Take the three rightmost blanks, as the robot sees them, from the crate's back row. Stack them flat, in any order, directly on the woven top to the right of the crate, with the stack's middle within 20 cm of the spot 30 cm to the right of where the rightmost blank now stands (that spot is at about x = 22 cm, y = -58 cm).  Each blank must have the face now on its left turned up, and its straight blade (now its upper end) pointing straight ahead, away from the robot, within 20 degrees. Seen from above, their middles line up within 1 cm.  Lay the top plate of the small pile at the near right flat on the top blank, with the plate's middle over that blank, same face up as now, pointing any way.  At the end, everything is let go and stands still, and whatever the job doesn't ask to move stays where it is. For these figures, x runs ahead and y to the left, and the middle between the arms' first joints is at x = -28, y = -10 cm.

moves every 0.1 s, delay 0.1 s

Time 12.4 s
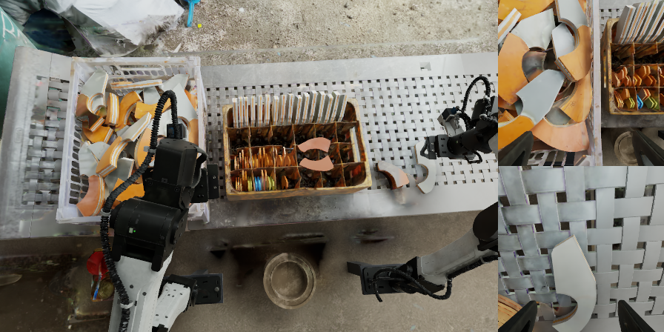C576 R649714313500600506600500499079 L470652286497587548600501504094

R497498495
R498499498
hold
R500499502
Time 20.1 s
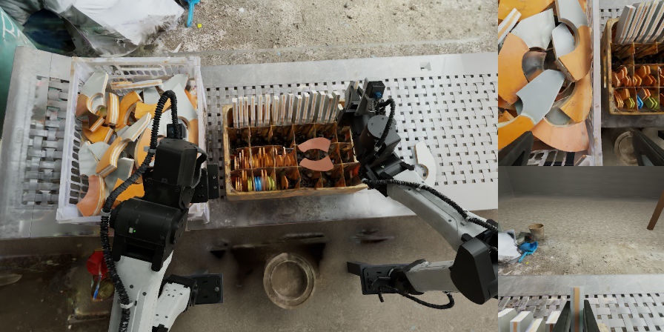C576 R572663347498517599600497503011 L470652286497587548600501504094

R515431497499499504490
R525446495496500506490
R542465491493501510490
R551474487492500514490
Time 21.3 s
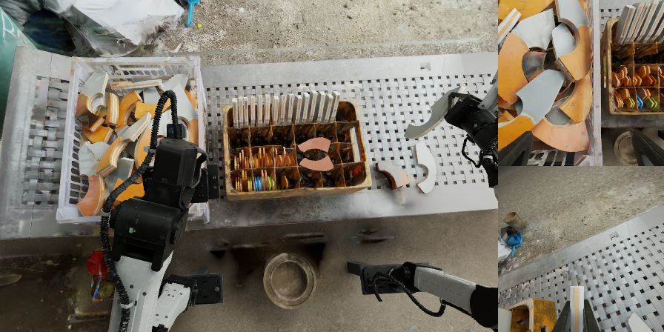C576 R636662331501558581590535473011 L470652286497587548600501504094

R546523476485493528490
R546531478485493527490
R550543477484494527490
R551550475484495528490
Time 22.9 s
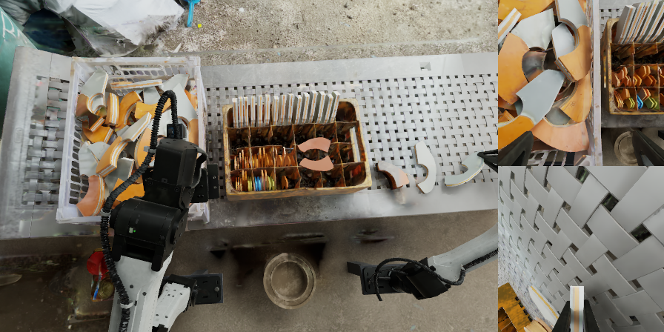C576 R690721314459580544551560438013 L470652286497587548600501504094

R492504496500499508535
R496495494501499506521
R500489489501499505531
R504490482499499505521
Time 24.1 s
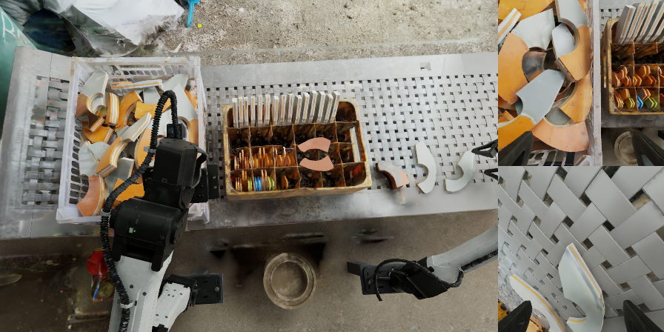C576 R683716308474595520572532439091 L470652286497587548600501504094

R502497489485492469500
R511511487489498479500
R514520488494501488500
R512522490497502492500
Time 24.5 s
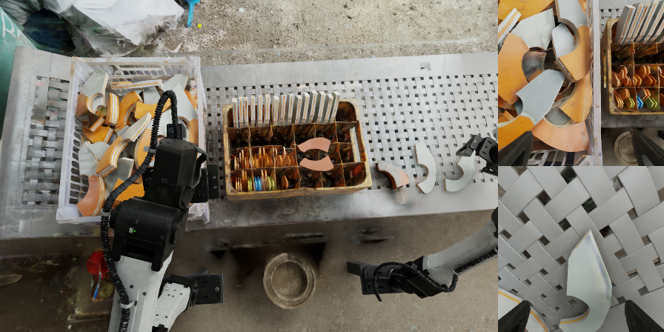C576 R681720307497600505583505445093 L470652286497587548600501504094

R507517494499502495500
R505513496499502498500
R504505497
R502502496
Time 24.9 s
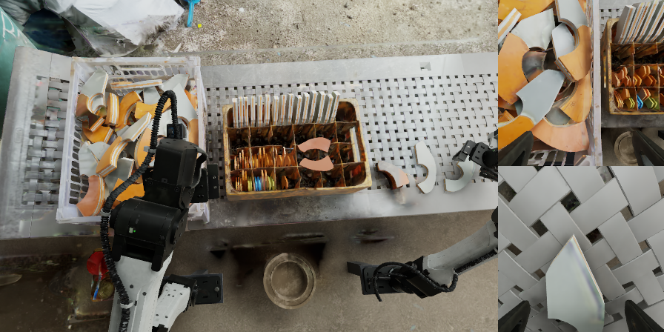C576 R683725307502600506583501445093 L470652286497587548600501504094

R499502493498502501500
R498502492498502502500
R498502493498502502500
R498501494
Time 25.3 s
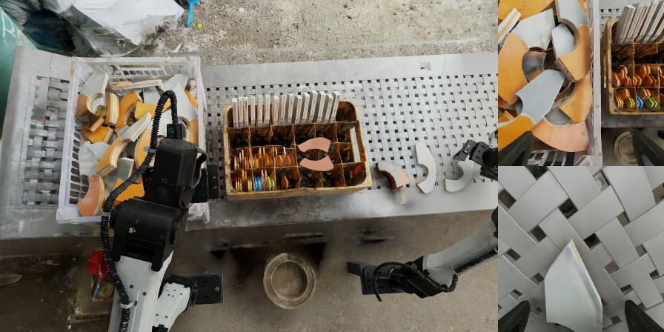C576 R683725307503600506583501444093 L470652286497587548600501504094

R498501495
R499501496
R499501497
R499500498
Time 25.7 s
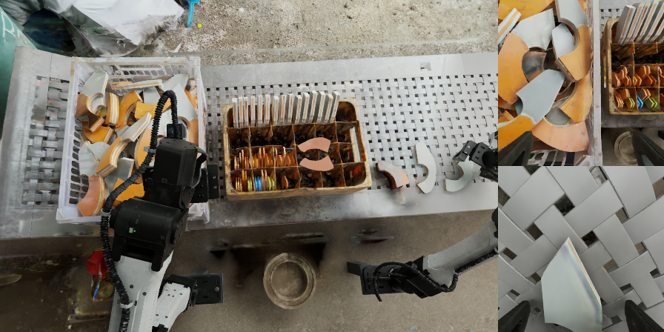C576 R683726306503600505582501443093 L470652286497587548600501504094

hold
R498500499
R498500499
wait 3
R499499500500500500460
R499499500500500500460
R500499500500500500460
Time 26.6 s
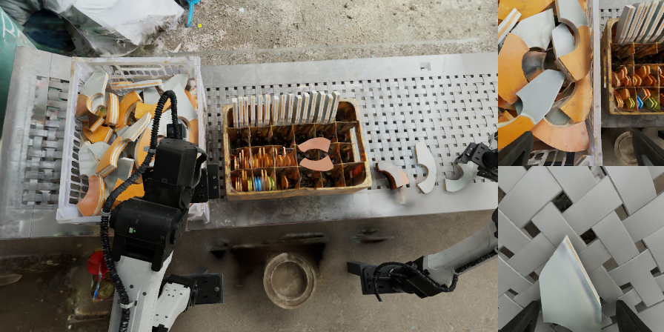C576 R683726306502600505582501443054 L470652286497587548600501504094

R500499500500499500481
R500499500500499500482
R500499500500499500482
R500499500500499500482
R498483501
R497467501500498500490
R495450502500497500490
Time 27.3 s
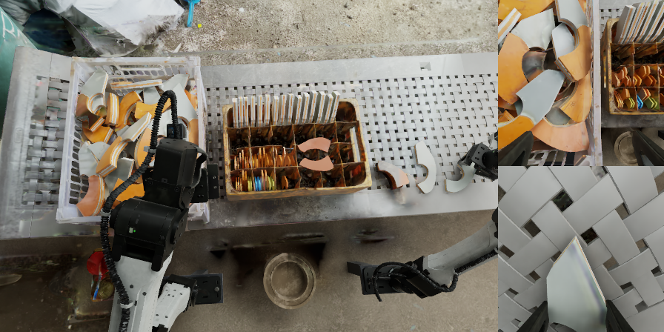C576 R682725304500600503582501443054 L470652286497587548600501504094

R496437506502496498490
R489446508503491498490
R478459507503486498490
R454472511503474498490
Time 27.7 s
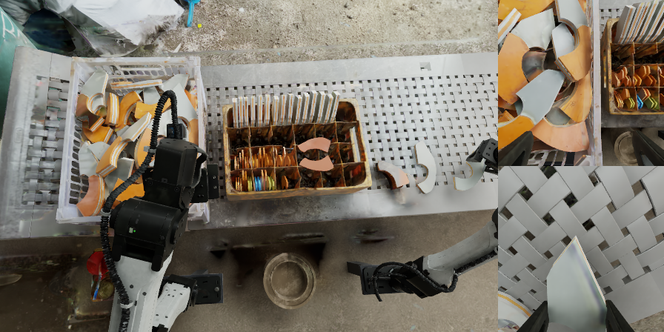C576 R681714305500600502584501446054 L470652286497587548600501504094

R437480516503464498490
R426486519504458499490
R428488524506456498490
R449491522508465498490
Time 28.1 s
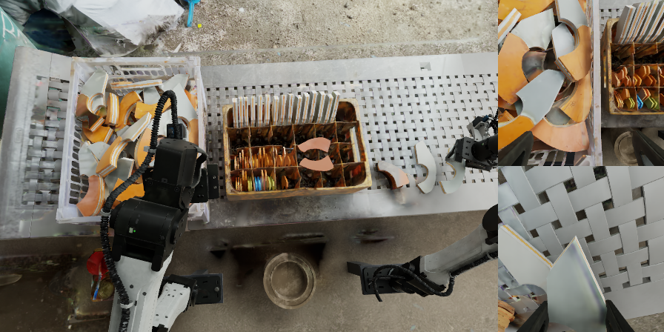C576 R658713308497600497598502481054 L470652286497587548600501504094

R467493520509474498490
R485502517510484498490
R494511514509491498490
R498513514509494498490
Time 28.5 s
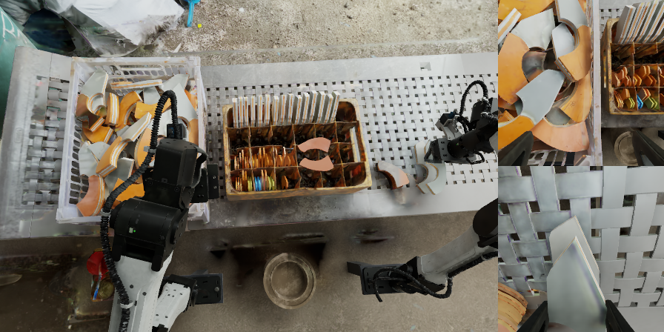C576 R649718308497600496600503500054 L470652286497587548600501504094

R499512516510495498490
R500507518510496498490
R500504517509496499490
R499499517508497499490
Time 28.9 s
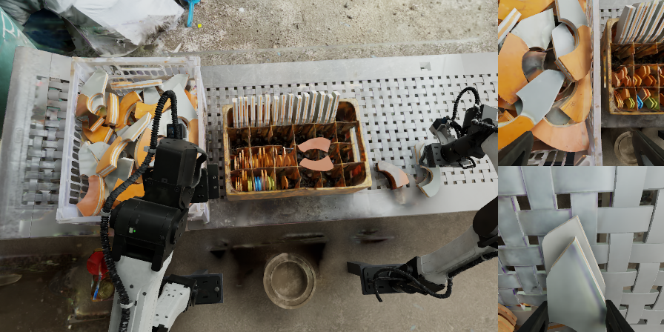C576 R649723309498600499600502502054 L470652286497587548600501504094

R499498515507497499490
R498497513506497500490
R497497512505497500490
R497497511505497500490
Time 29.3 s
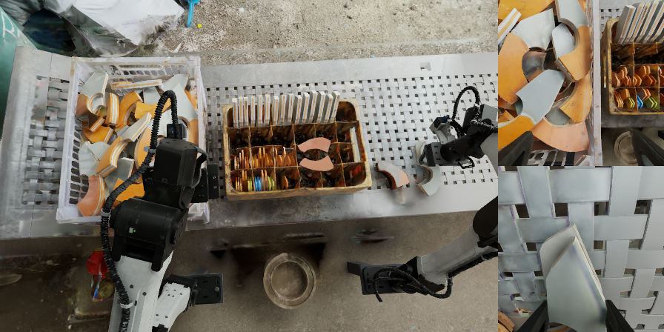C576 R650723310499600500600501502054 L470652286497587548600501504094

R497497511505497500490
R497497510505497500490
R497497508504498501490
R498497505
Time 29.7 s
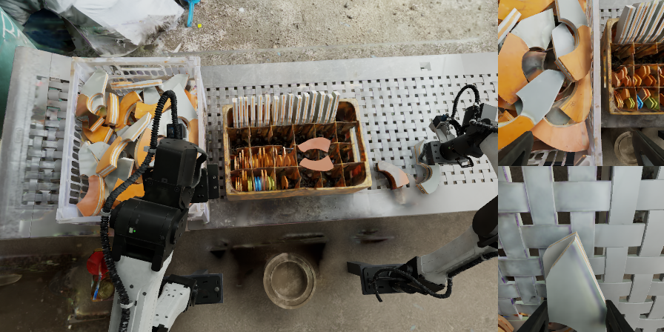C576 R649723312499600503600501504054 L470652286497587548600501504094

R499497503
R499498502
R499498501
R499498501
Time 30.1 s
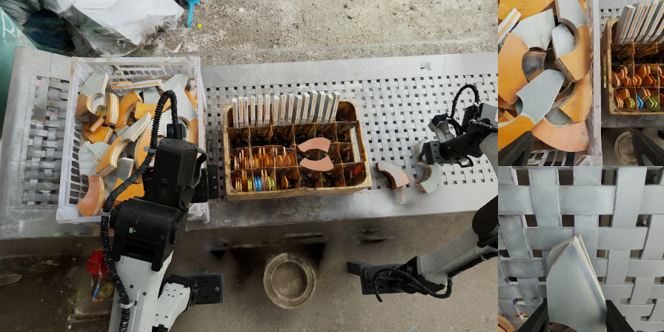C576 R649723312498600503600501505054 L470652286497587548600501504094

R500498500
R500498500
R500498500
R500498500
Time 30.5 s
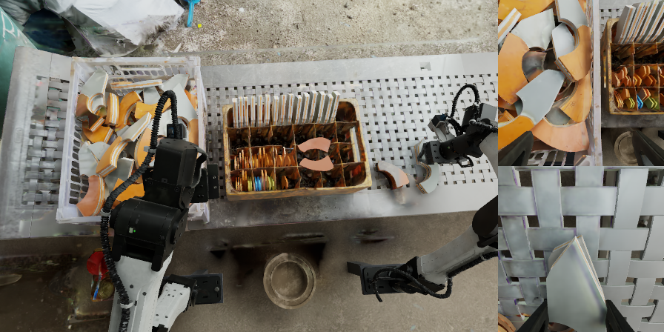C576 R649723312498600504600502505054 L470652286497587548600501504094

R501498500
R501498500
R501498499
R502499499
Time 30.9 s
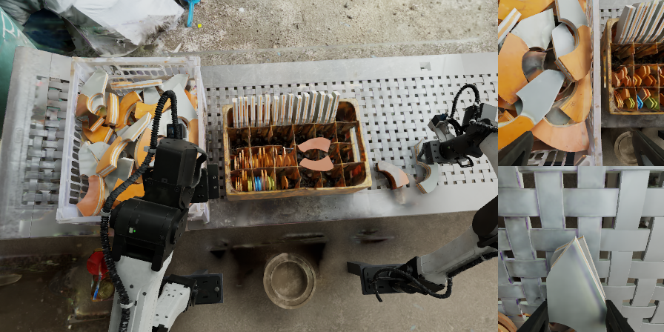C576 R648723312497600504600503505054 L470652286497587548600501504094

R502499500500501499517
R502499500500501499517
R502499500499501499514
R501501499
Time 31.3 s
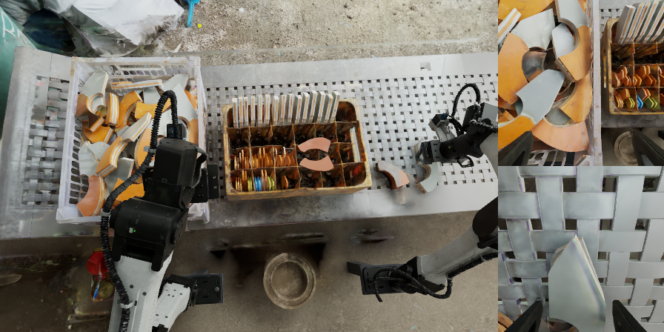C576 R649722313498600506600502505069 L470652286497587548600501504094

R501502499
R501502499
R501482499502500499500
R501461500506500499500
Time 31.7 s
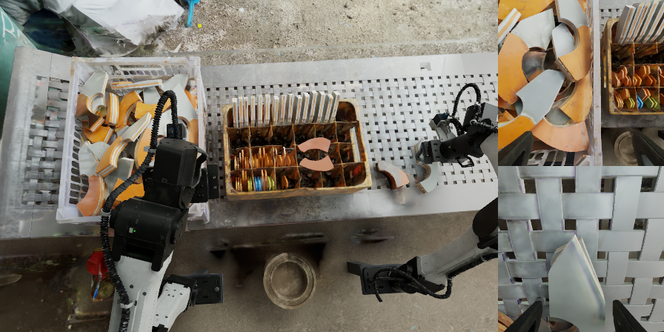C576 R649722313498600506600502504069 L470652286497587548600501504094

R500440503516500500500
R499425508525500501500
R493421517539499502485
R489426523548499504485
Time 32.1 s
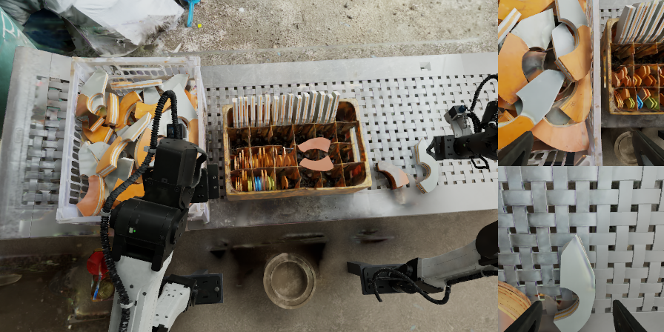C576 R649700314501596529600498503063 L470652286497587548600501504094

R483439532552498505479
R483441545556498505487
R478451550550498503488
R473457549544498502494
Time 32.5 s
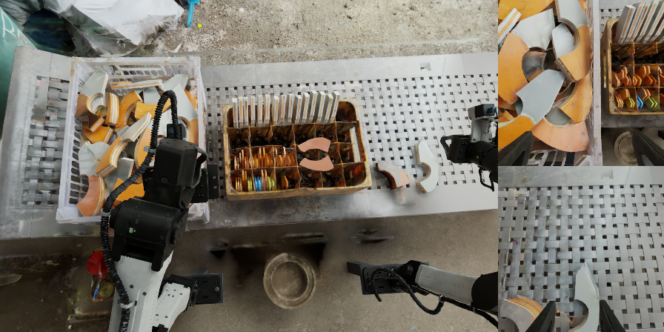C576 R643686319499574567600501501040 L470652286497587548600501504094

R454460546538498501492
R439462542535498501495
R423462537532500500493
R419462534530504500495
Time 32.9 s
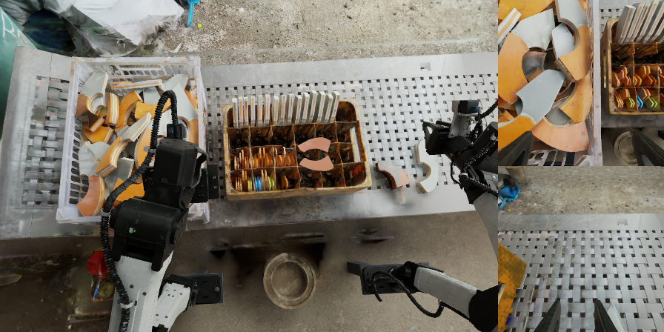C576 R621682329491554584600502510031 L470652286497587548600501504094

R416464531528507500494
R417467529527510501500
R423475528523512502500
R429483527520513502500
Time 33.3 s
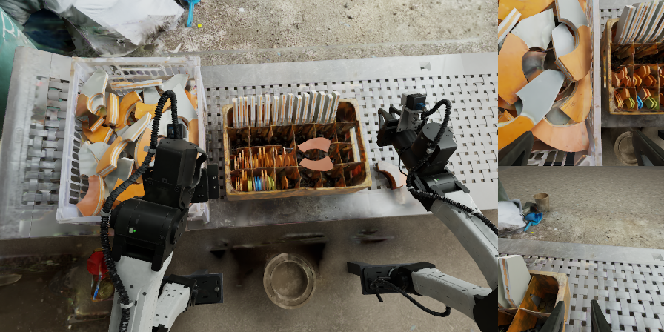C576 R586677335487537592599498515026 L470652286497587548600501504094

R445478526519513503500
R456469525520512504500
R476473522519511505500
R489481519516510505500
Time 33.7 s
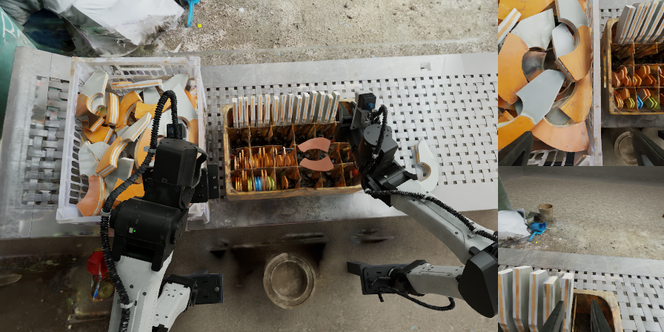C576 R567676339491527596599496511026 L470652286497587548600501504094

R498493515513508504500
R499498513511506504500
R499497510509504503500
R499497507508503502500
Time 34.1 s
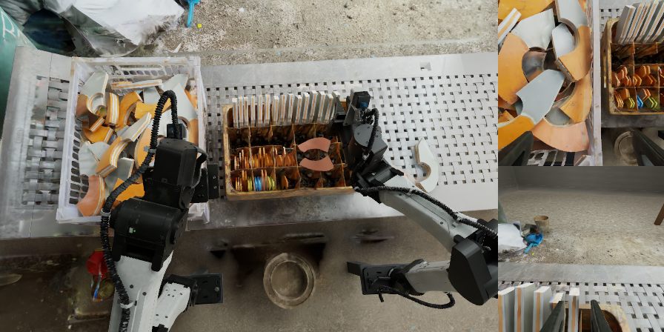C576 R566676342495521598600497506026 L470652286497587548600501504094

R499497505506503502500
R499499505505503501500
R499503504504503500500
R499503504503502500500
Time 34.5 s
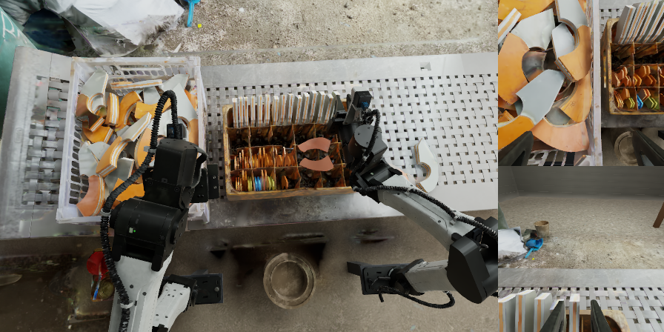C576 R566675343496518598600498505026 L470652286497587548600501504094

R500502503503502500500
R501498502503501500500
R501496501
hold
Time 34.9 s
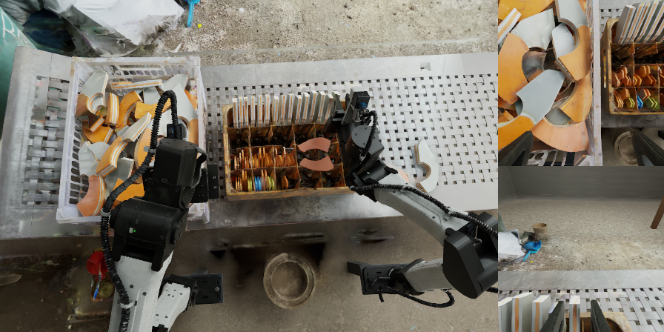C576 R566675344497515599600499503026 L470652286497587548600501504094

R500502500
R500504500
R500505499
R500504499
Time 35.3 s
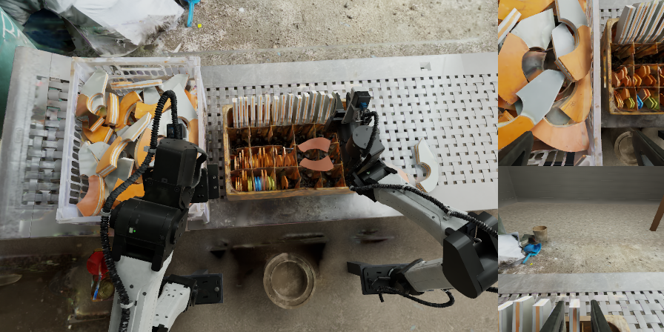C576 R566675344497514599600499503026 L470652286497587548600501504094

R500502500
hold
hold
R499503500499500500493
R499506500499500500493
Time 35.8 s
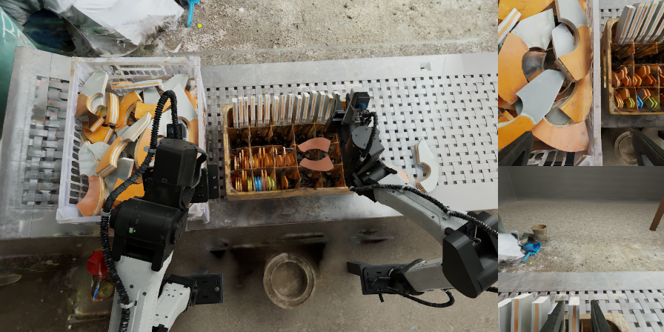C576 R566675344497515599600498503023 L470652286497587548600501504094

R499515500
R499522500
R499527500
R498525500
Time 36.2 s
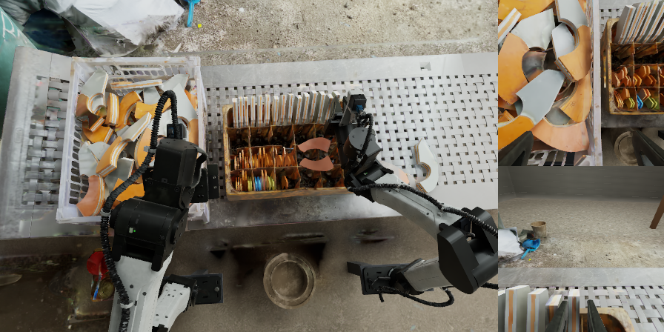C576 R566683344497518598600497503020 L470652286497587548600501504094

R497515500503500502491
R496507500504500503491
R497498500504500503495
R499496500503500503500
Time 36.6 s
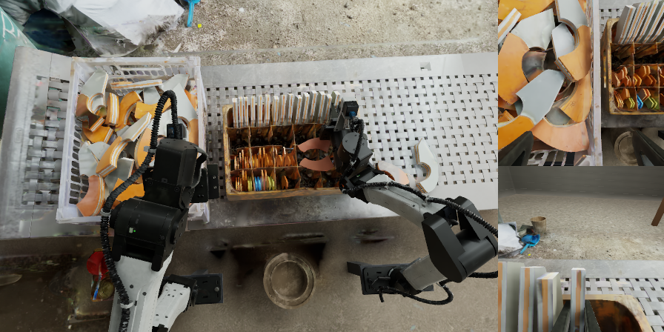C576 R565689343497517598600497504012 L470652286497587548600501504094

R501496500
R501496500
R501496500
R501496501
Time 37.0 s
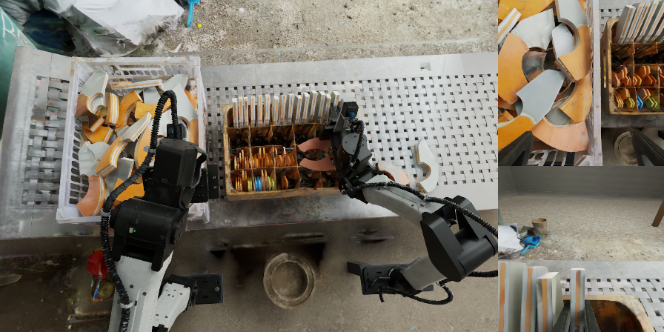C576 R565689343497517599600497504012 L470652286497587548600501504094

R501496501
R501496501
R501496501
R501497501
R501497501
R500497501
R500497500
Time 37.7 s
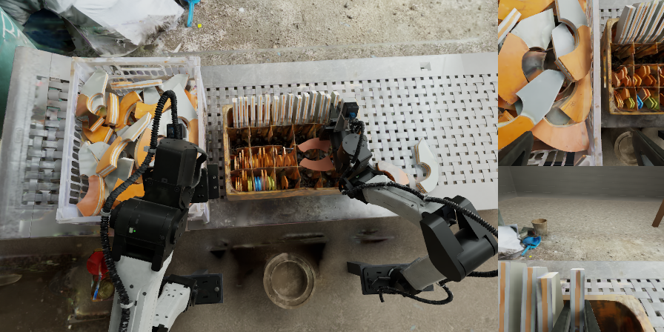C576 R565688343496516599600498504012 L470652286497587548600501504094

R500497500501500501488
R500497500501500501488
R500497501501500500489
R500497500
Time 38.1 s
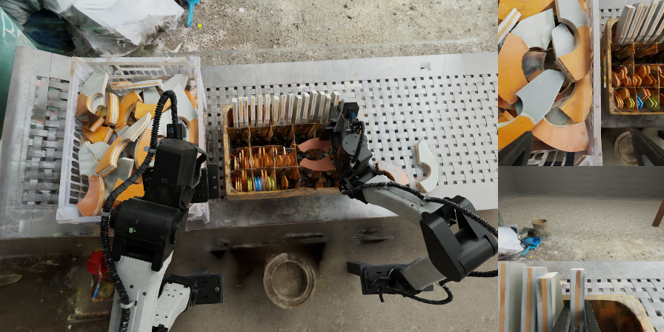C576 R565688343496516599600498504012 L470652286497587548600501504094

R499497500
R497481500504500500490
R495465501507500500490
R496445501505501500490
R496425501503501500490
R497401500502501501490
R501389499503501501490
R507398497501501501490
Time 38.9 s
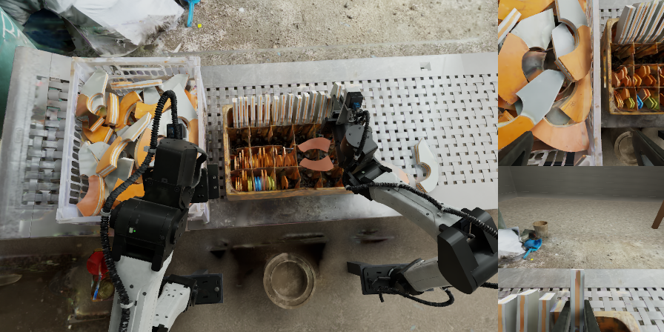C576 R563669345496516599600498504012 L470652286497587548600501504094

R512414496
R525443494494501501490
R538468494489501502490
R552490491484501505490
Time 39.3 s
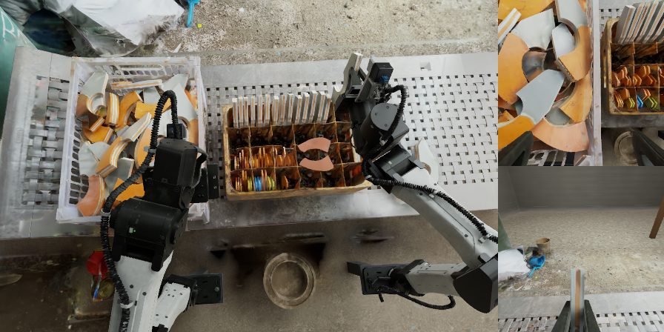C576 R568646346499513599600502501012 L470652286497587548600501504094

R557498486483500509490
R564502476482498514490
R568504469482498518490
R573513462480498521490
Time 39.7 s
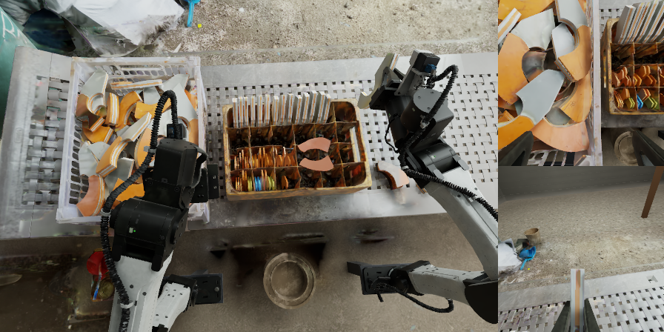C576 R592647344503527596599513493012 L470652286497587548600501504094

R573525458476497522490
R570537456474495524490
R566542455473494525490
R558543456473493527490
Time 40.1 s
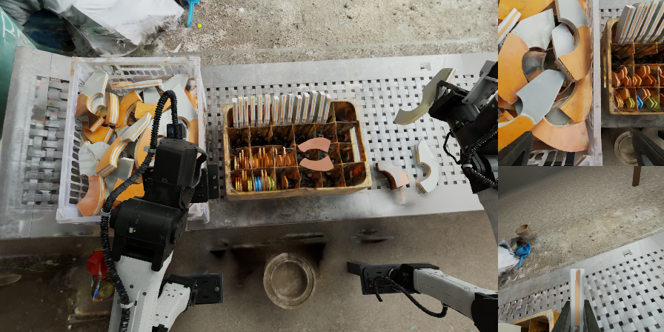C576 R625653335504545589593531480012 L470652286497587548600501504094

R549540458475492527490
R544541464476491528490
R544544469477491528490
R547554469477491529490
